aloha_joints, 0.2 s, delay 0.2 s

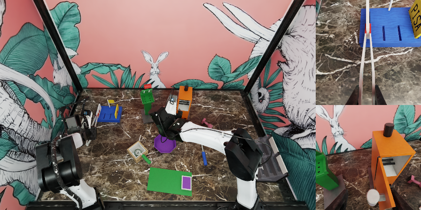R joints 49 113 84 -13 56 39, 420 -17 194, 90 -22 -38, -25 -97 -3, 65. L joints 22 94 42 2 14 18, 378 409 62, 67 0 -74, -3 -100 -3, 22. Camera -129 65 887, 64 -1 -77, 0 -100 2
[0.391, 1.634, 0.737, 0.037, 0.242, 0.318, 0.23, 0.861, 1.971, 1.465, -0.229, 0.976, 0.672, 0.68]

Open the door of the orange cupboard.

[0.389, 1.638, 0.742, 0.036, 0.242, 0.318, 0.09, 0.889, 2.348, 2.137, -0.959, 1.152, 1.150, 0.69]
